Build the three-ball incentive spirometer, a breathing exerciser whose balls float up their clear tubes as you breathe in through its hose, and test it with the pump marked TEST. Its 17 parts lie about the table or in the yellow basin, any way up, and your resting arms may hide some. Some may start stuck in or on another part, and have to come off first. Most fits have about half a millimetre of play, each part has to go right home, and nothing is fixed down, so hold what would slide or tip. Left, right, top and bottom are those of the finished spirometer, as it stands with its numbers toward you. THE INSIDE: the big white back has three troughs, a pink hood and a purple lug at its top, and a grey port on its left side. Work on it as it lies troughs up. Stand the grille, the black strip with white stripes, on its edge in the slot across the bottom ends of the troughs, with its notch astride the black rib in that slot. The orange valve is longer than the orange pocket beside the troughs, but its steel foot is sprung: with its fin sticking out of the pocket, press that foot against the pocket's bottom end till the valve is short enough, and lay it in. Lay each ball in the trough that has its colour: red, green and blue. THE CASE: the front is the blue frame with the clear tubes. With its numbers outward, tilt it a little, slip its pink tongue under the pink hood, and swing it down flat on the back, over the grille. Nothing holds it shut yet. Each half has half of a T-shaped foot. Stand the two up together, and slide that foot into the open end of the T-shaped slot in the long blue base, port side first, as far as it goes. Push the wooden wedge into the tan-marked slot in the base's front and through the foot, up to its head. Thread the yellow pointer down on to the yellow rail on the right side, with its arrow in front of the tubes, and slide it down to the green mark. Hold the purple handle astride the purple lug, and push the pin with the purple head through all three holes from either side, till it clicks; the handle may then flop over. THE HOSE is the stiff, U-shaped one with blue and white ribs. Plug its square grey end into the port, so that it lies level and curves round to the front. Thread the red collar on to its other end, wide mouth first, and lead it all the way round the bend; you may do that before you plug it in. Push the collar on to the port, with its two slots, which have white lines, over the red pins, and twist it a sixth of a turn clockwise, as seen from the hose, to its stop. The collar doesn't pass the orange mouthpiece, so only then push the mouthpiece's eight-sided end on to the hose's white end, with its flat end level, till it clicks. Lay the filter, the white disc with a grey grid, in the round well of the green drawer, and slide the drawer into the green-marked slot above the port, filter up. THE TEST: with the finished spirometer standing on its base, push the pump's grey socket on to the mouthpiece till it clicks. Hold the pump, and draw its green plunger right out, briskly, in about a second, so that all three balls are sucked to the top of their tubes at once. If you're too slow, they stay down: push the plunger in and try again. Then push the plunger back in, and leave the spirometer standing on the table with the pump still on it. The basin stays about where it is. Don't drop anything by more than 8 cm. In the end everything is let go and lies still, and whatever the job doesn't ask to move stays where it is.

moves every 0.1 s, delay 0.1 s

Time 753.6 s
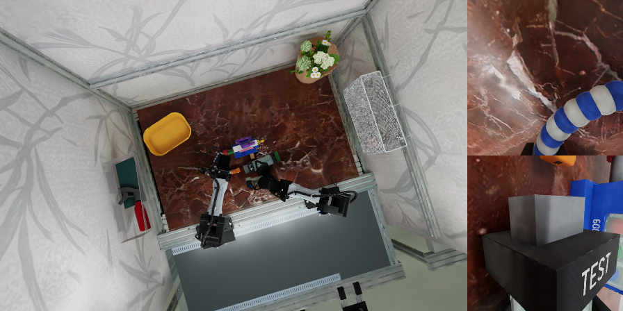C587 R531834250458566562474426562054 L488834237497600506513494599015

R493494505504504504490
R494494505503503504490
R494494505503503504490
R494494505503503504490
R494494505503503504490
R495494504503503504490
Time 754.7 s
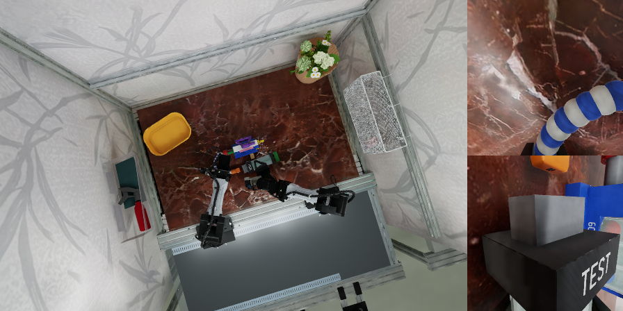C587 R530834251458564564476424560054 L488834237497600506513494599015

R498495502
R497495502
R498496501
R498496501
R498496501
R499497501
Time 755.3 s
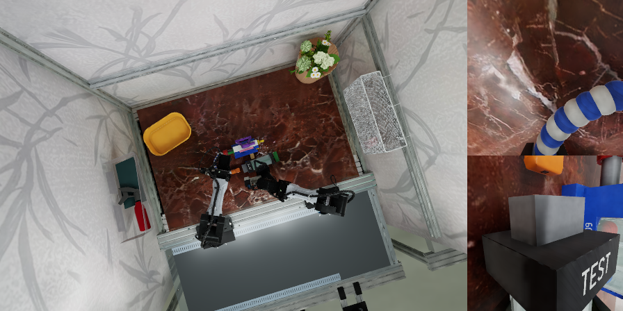C587 R529833251458563565478423560054 L488834237497600506513494599015

hold
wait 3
R499500497500502498490 L500499500
R497501495499504497490 L500497500
R498500497499504497490 L500497500
R496500496499505497490 L499498500
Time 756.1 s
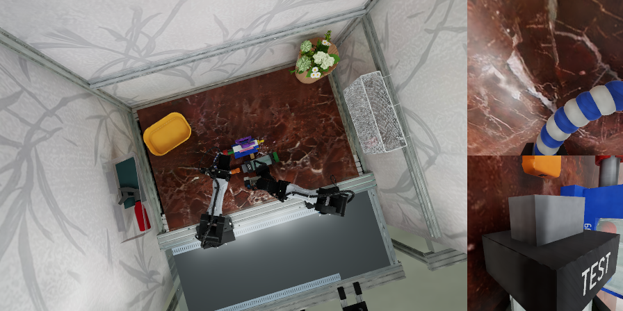C587 R529833251458563565479424561054 L488834237497600506513494599015

R496500496499507496490 L500498500
R497501498500506496490 L500498500
R499500499500505497490 L500497500
R503500502501504497490 L500498500
R503499503501504497490 L500498500
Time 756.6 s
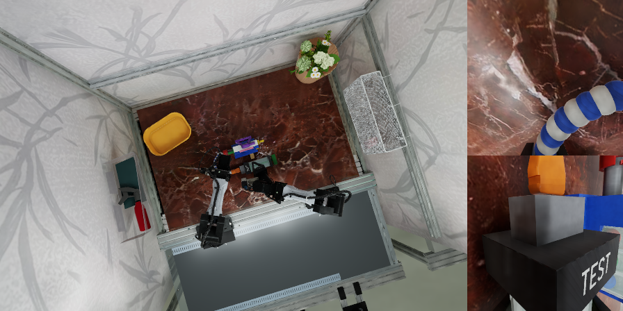C587 R527834249461565565480425563054 L488834237497600506513494599015

R502499502501503497490 L500498500
R501499502501502498490
R501499502
hold
hold
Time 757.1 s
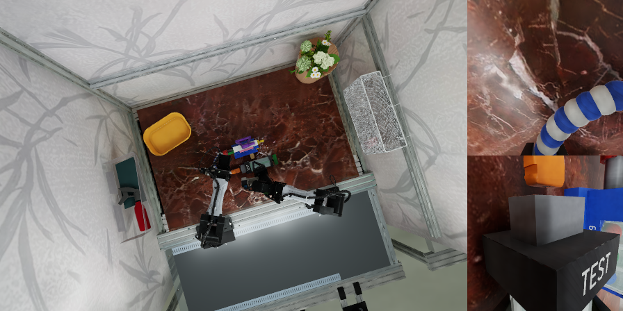C587 R528834249464566566480425564054 L488834236497600506513495599015

hold
R498499500
R499499499
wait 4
R499501499
R499502497500501501490
R499502497
R499502498
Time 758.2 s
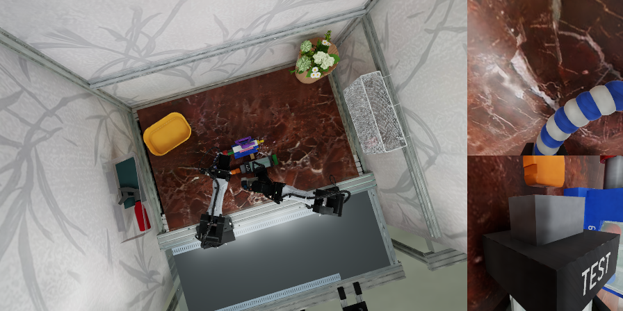C587 R527834249464566566480425563054 L488834236497600505513495599015

hold
hold
hold
hold
hold
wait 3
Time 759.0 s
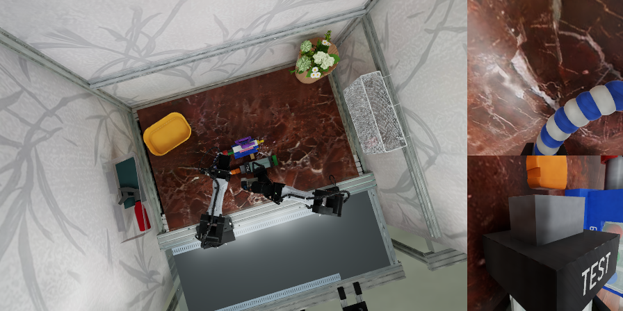C587 R527834249464565567481425563054 L488834236497600505513495599015

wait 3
R499500499
R498500499499499499490
R497500499
R496500498
R496500498
R497500497
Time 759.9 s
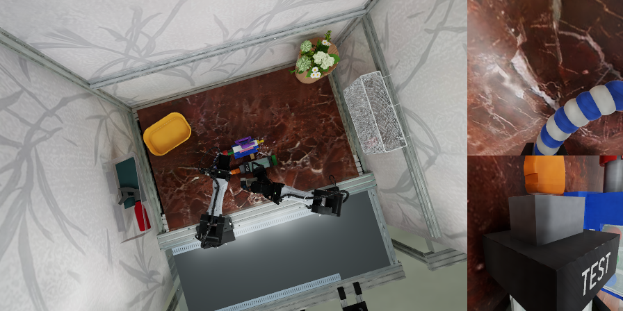C587 R526834249464565567481425563054 L488834236497600505514495599015

R497500497
R497501496
R496500496
R496500496
R498500497
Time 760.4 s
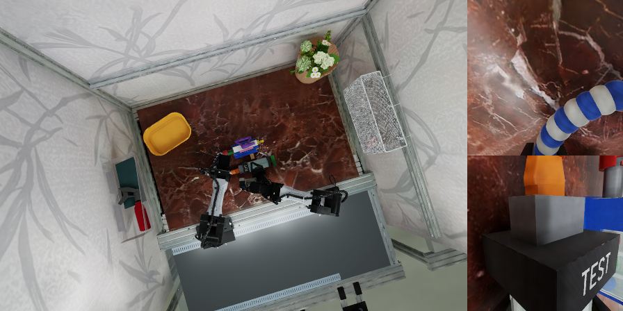C587 R525834248464565567481425563054 L488834236497600505514495599015

R499500498
R499500498
R499500498
R500500498
R500501498
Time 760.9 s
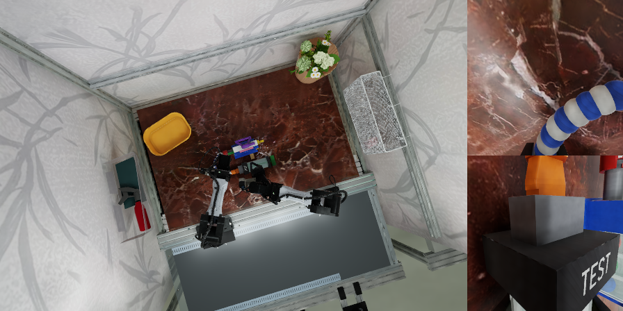C587 R525834248464565567481425563054 L488834236497600505514495599015

R500501498
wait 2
R498500498
R497500498
R495500498499500499490
R494500497
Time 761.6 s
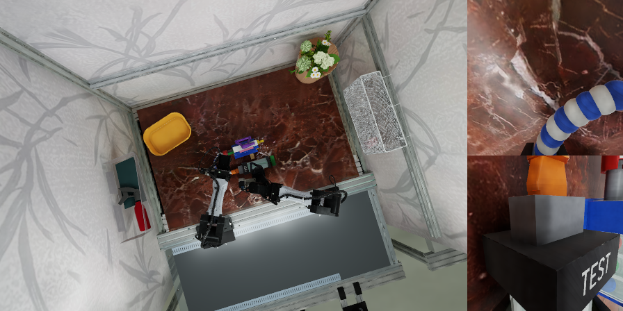C587 R524834248465566566480425564054 L488834236497600505514495599015

R492500497
R493500497
R491500497
R490500496
R488501496
